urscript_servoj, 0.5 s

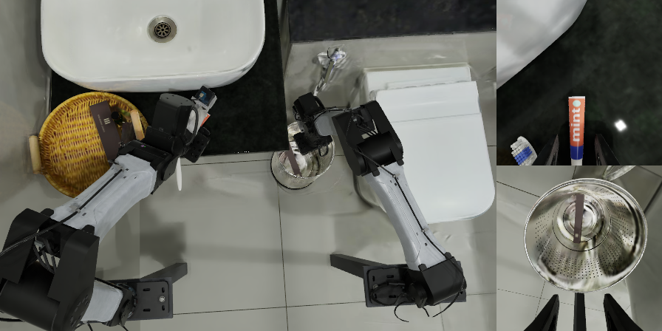R joints 20 180 108 -20 0 0, 391 -170 -334, -2 -1 -100, 34 -94 1, 45. L joints -24 101 50 -7 1 13, 365 143 18, 48 -23 -85, -59 -80 -11, 37. Camera 127 37 837, 18 -1 -98, -5 -100 0
servoj([0.3468, 3.1345, 1.8918, -0.3471, 0.0083, -0.0037]) # right
rq_move(133) # right
servoj([-0.4243, 1.7684, 0.8739, -0.1140, 0.0225, 0.2348]) # left
rq_move(155) # left

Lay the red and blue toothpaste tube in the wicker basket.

rq_move(132) # right
servoj([-0.4225, 1.7801, 0.8481, -0.0862, 0.0166, 0.2190]) # left
rq_move(158) # left
